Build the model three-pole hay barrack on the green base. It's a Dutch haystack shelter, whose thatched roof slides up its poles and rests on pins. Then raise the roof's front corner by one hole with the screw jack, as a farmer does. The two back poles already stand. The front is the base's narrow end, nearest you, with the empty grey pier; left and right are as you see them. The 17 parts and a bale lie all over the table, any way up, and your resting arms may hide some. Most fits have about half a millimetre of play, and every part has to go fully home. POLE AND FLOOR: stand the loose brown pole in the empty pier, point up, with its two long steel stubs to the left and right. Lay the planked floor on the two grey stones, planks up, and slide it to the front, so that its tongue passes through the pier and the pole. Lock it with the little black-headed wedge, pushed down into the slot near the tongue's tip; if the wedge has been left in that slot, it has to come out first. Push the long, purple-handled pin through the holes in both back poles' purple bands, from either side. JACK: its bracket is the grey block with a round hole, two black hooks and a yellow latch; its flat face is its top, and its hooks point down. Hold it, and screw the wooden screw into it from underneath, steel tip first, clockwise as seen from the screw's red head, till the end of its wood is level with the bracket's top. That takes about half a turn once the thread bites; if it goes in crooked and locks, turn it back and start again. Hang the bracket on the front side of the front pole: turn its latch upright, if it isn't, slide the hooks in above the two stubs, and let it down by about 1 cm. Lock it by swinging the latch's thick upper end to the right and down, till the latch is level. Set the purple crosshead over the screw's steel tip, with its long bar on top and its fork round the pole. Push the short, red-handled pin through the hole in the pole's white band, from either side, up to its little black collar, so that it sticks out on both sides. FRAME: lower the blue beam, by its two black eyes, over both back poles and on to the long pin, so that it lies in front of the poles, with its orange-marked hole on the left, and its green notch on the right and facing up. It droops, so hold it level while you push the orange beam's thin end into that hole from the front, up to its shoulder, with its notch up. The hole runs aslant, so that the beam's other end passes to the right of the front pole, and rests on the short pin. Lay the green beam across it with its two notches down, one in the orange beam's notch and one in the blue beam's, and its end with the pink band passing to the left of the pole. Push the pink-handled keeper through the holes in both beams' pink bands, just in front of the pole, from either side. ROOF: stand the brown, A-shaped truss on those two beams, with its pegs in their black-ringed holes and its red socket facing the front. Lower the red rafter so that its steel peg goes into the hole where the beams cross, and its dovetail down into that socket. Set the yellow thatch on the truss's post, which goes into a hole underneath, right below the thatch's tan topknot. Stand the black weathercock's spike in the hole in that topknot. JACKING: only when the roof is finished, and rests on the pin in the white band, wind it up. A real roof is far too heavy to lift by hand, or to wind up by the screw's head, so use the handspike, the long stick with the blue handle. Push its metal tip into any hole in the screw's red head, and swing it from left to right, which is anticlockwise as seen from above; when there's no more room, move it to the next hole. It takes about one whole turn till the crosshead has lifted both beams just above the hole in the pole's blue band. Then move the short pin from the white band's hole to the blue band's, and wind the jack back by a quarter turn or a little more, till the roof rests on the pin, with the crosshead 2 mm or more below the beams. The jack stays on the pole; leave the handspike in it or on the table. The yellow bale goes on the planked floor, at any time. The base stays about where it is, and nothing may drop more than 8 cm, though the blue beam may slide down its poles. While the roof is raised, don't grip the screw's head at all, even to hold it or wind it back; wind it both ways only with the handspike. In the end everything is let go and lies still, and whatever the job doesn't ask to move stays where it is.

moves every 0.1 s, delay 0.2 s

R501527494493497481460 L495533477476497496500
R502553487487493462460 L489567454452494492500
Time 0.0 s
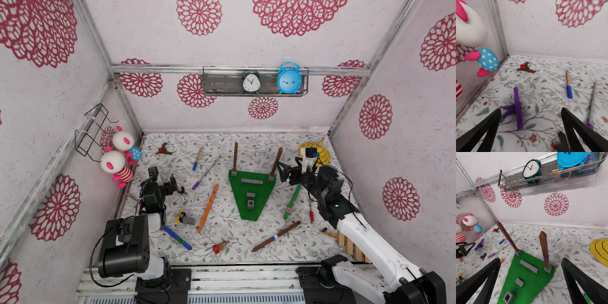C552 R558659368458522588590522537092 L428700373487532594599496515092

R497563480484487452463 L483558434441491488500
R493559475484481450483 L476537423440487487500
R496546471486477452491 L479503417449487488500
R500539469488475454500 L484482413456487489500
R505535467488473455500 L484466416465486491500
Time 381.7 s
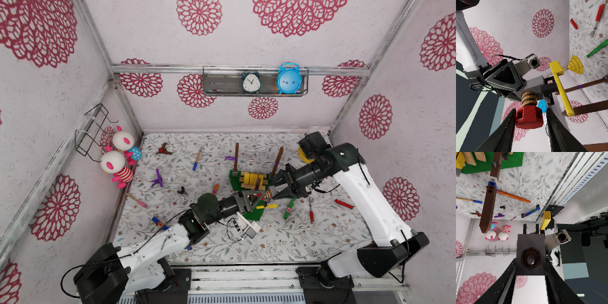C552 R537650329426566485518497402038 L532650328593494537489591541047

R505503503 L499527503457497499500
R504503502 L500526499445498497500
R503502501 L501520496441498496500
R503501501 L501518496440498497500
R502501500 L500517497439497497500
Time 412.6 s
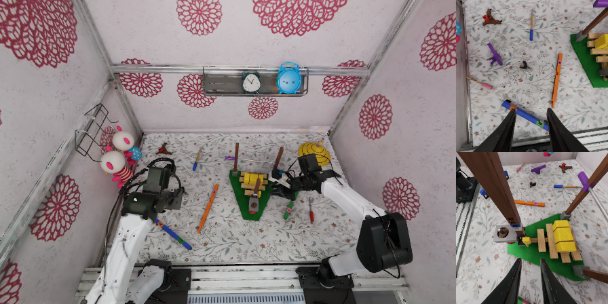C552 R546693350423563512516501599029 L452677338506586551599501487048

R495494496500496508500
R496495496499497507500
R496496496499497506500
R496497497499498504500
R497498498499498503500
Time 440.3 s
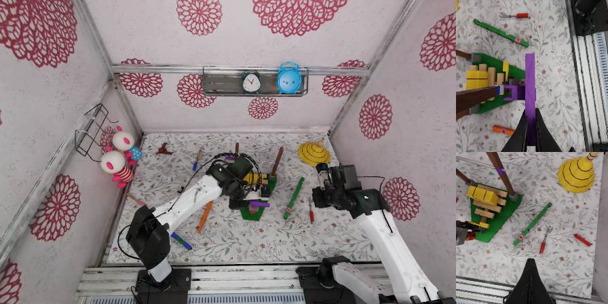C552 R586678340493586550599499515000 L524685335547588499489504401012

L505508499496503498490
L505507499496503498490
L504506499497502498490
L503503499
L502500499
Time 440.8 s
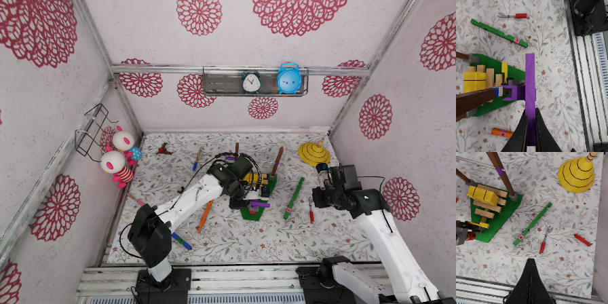C552 R586678340493586550599499515000 L525686335547588496488502401012

hold
L499502499
L499502499
L498502499
L498502499
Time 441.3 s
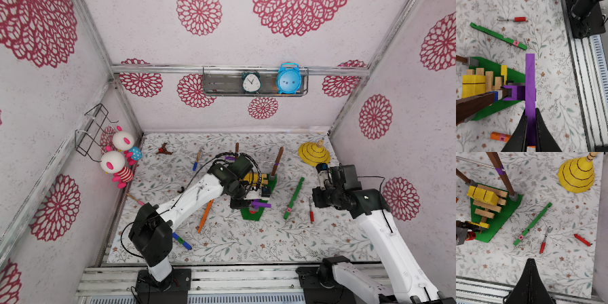C552 R586678340493586550599499515000 L526687335549587495487502401012

L498502499
L498502499
L498502499
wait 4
L499500501
L498500500
L498500503
L499500505500499501490
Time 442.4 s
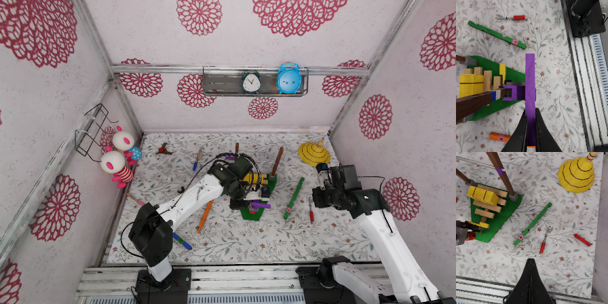C552 R586678340493586550599499515000 L526687335549587495487501401012

L501499507
L502499508
L500501509501498502490
L496502509501498504490
L502500513503499503490
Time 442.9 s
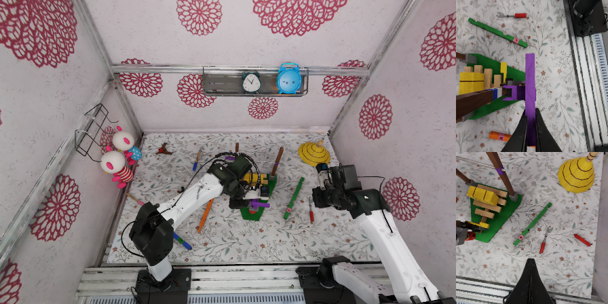C552 R586678340493586550599499515000 L525688336548587495488501401012

L510499517504499501490
L510502515504500500490
L509506514504500499490
L507509513505499499490
L504511509503500500490
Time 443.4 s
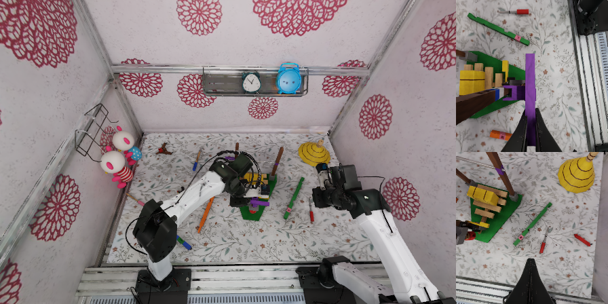C552 R586678340493586550599499515000 L525689338546588495489500401012

L502515504501500501490
L499516501499500502490
L499514500
L500510501
L501507501
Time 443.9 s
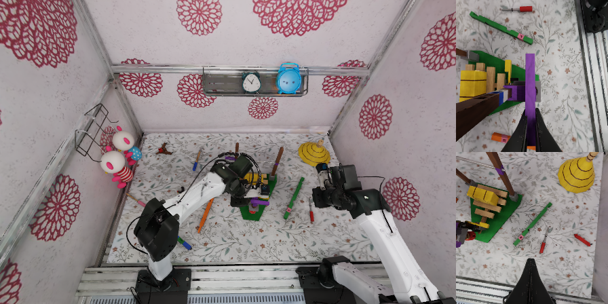C552 R586678340493586550599499515000 L526692340547588497490502401012

L500506501
L500506501
L500506501
L500505501
L500504500
L500504500
L500504500
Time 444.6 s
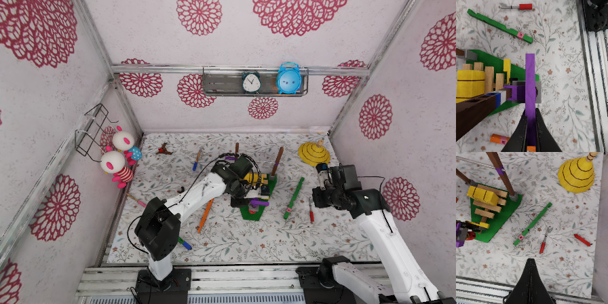C552 R586678340493586550599499515000 L526693340546589497490502401012

L500503500
L499504500
L499503500
L500503500
L499503500
L499503500
L499503500
L500501500
L500500500500500500490
L500500500500500500517
L500500500501500500517
L500499499501500500514
L501492498
L502488498502501496500
L502488499502500496500
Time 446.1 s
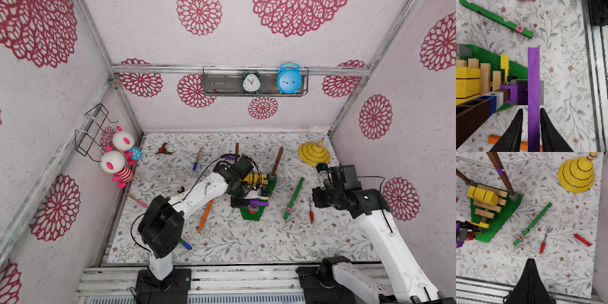C552 R586678340493586550599499515000 L525697340543590496490501401027

L493479494500502498500
L485470489498503499500
L483463492499502499500
L486460499500501497500
L491465503501500496500
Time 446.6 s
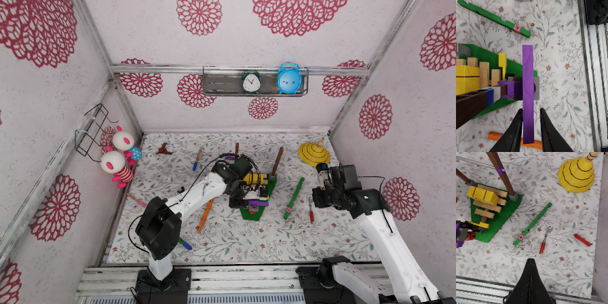C552 R586678340493586550599499515000 L523694339543590495489500401027

L495472503501500496500
L497480500
L498485499
L499487499
L500487500
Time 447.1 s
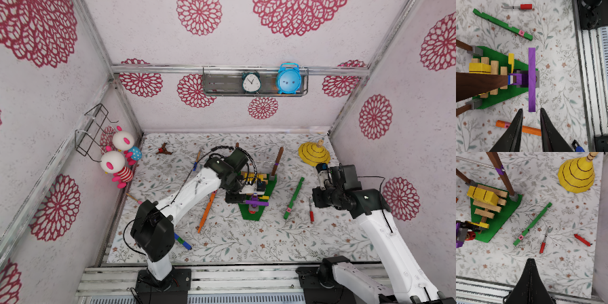C552 R586678340493586550599499515000 L520686340544590497490501401027

L500487500501500497500
L500486500501500497500
L500488500
L500492500
L500497500
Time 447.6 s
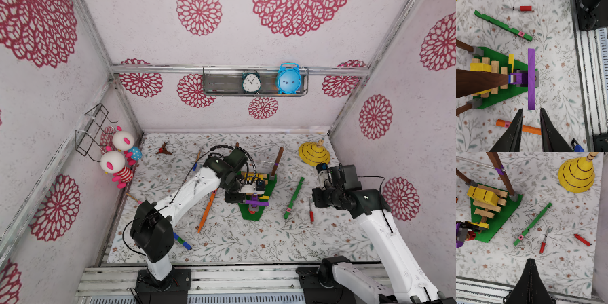C552 R586678340493586550599499515000 L520684340545589497490502401027

hold
hold
hold
hold
hold
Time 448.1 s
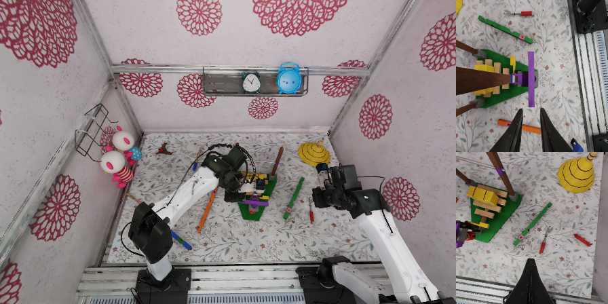C552 R586678340493586550599499515000 L520682340546589497489502401027

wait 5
R507520500486505499536 L480496501499486503500
R515540499471510498536 L460491502498471505500
R523558501459515498523 L436485500499459505500
R527570501452517498500 L422480496501452503500
R527565496456516499500 L419484500501449501500
R525554494462515500500 L421492505500447501500
R519537490472511500500 L425502510499445500500
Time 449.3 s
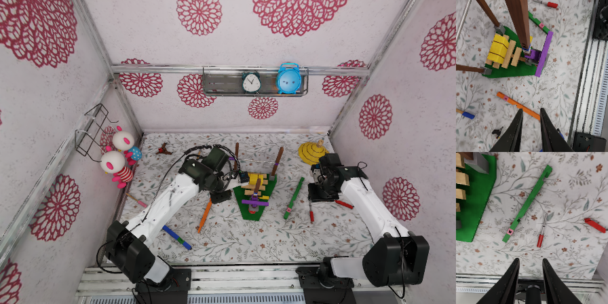C552 R592698344499599511600501502035 L502675340543589515526503404027

R513526487478507500500 L428509510498445500500
R507514486485504500500 L430511505499446498500
R505509489488503500500 L432507504502448497500
R504505489491503500500 L439507499503454497500
R503503488492502500500 L445507497504459497500
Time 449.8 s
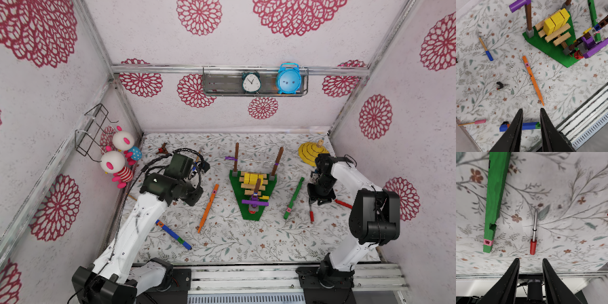C552 R598712345499599483600500490035 L472674341526588539580502441027

R502500487493502500500 L460508497503469498500
R501500488493502500500 L470508497502476499500
R501500488493502500500 L481506499502484500500
R501500488493501500500 L485507500501489500500
R501500489494501500500 L490506501501492501500
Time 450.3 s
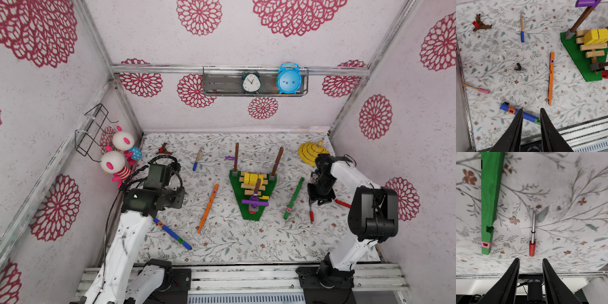C552 R599713345498598481599499489035 L455675338512586549598499478027

R501500492496501500500 L493505502501495501500
R501499495 L495505502501496502500
R501500498 L495505502501497502500
L495505502501497502500
L496505502501497502500
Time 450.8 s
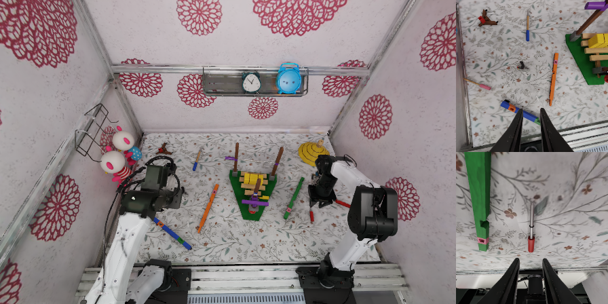C552 R599713342498597476599499488035 L453675338510586550599498484027

L496504501501497502500
L497501502
hold
hold
hold
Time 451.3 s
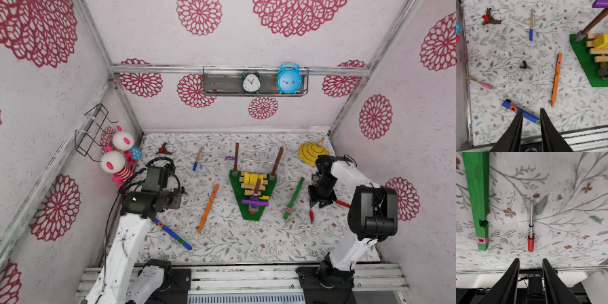C552 R599713342498597475599499488035 L451676338507586550599500487027

hold
hold
R502492510517500495500
R504484519533501490500
R502472511547501488500
R499462506555501488500
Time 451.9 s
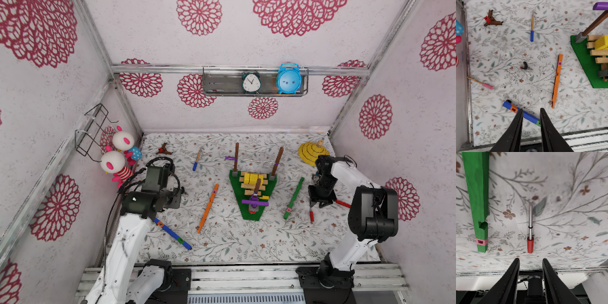C552 R600714342500598480599497487035 L451676339506586551599500487027

R496471496555501490500
R496483491553502493500
R496504489545501496500
R496515490539500498500
R496515499530500499500
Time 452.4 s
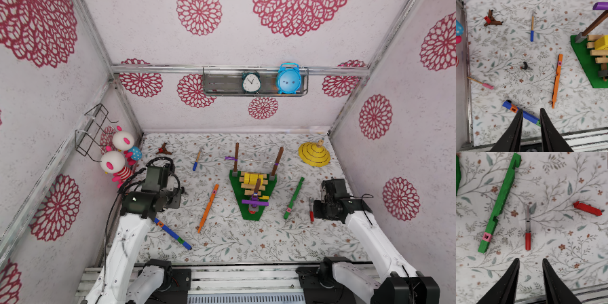C552 R599707334511591539599494484035 L451676339506586551599500487027

R497509506524501500500
R497503511518500500500
R497502510515499501500
R497499509512499501500
R497495510509499501500
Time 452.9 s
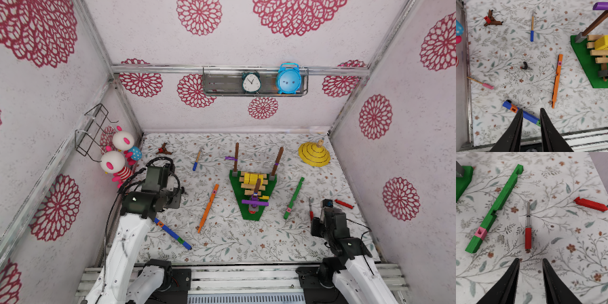C552 R598716328512578562599497484035 L451676339506586551599500487027

R497492511508499500500
R497492511508499500500
R497493510507499500500
R498493509507500501500
R498494508506500501500
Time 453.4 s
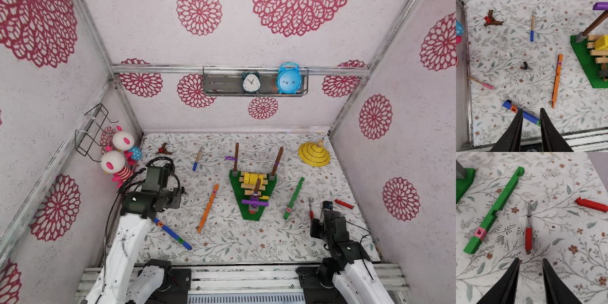C552 R598717328512575565599498484035 L451676339506586551599500487027

R499495506505500500500
R499497504
R500499502
hold
hold
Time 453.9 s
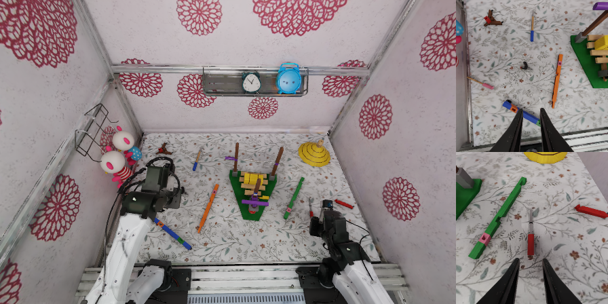C552 R598715331511571569599499484035 L451676339506586551599500487027

hold
hold
R500501517503499501500
R499503536507497502500
R500515533503498501500
R501520524500498501500
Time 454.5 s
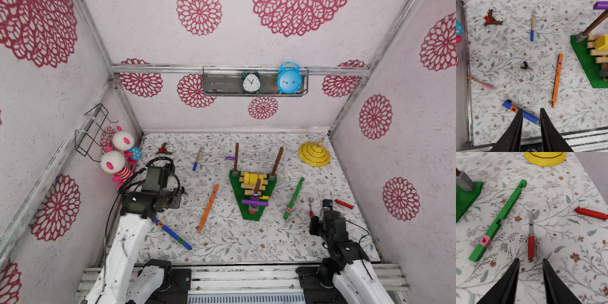C552 R598716333512571570599499483035 L451676338506586551599500487027

R499510519503497501500
R499502517505497501500
R498502511503497501500
R498506505499497501500
R498506502498498500500
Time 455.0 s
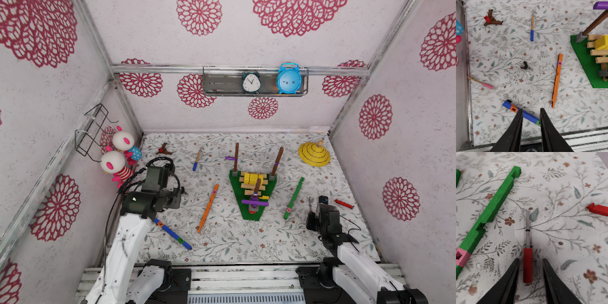C552 R600724338513574566598499482035 L451676338506586551599500487027

R498505500498498500500
R497502501
R498500501
R497501500
R498501500
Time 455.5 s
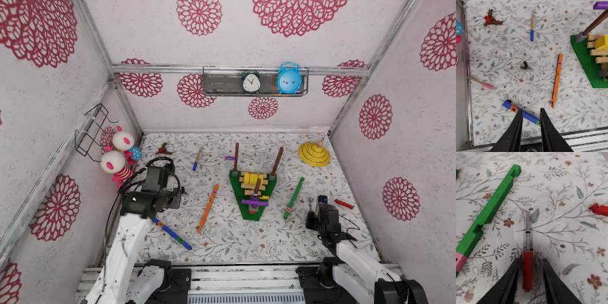C552 R600726339513574566598499482035 L451676338506586551599500487027

R498501500
R498501500
R498501500
hold
hold
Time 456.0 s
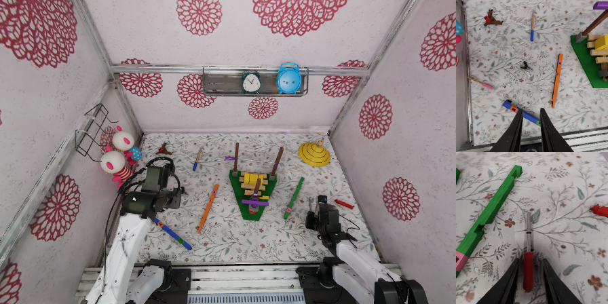C552 R599726339512574566599499483035 L451676338506586551599500487027

R500500500500500500495
R500500500500500500495
R500500500500500500495
R500500500500500500495
R500500500500500500495
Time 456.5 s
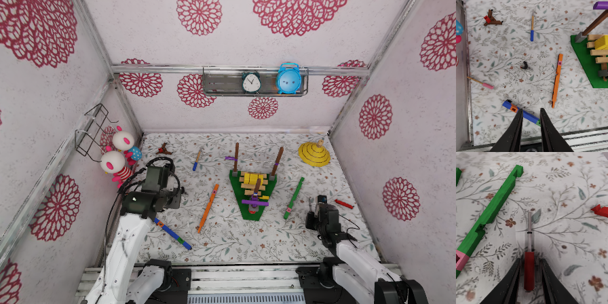C552 R599726339512574566599499484030 L451676338506586551599500487027

R500500500500500500495
R500500500500500500495
R500500500500500500495
R500500500500500500495
R500500500500500500495
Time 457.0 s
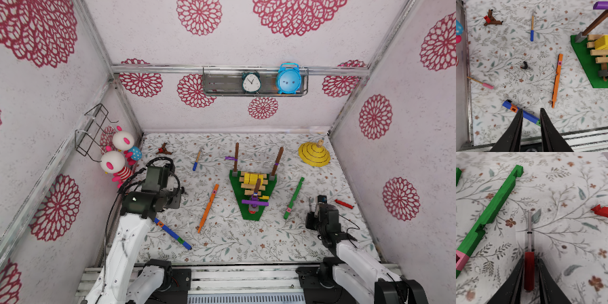C552 R599726339512574566599499484021 L451676338506586551599500487027

R500500500500500500495
R500500500500500500495
R500500500500500500495
R500500500500500500495
R500500500500500500495
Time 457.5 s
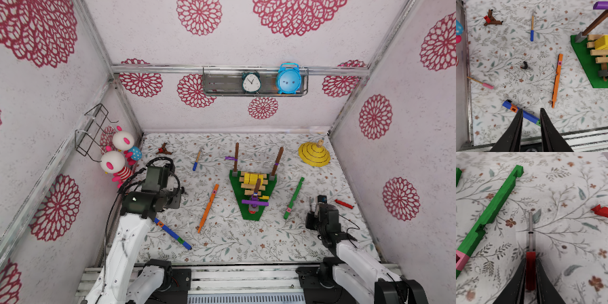C552 R599726339512574566599499484014 L451676338506586551599500487027

R500500500500500500508
hold
hold
hold
R493488497498491498500 L524495504499519498500
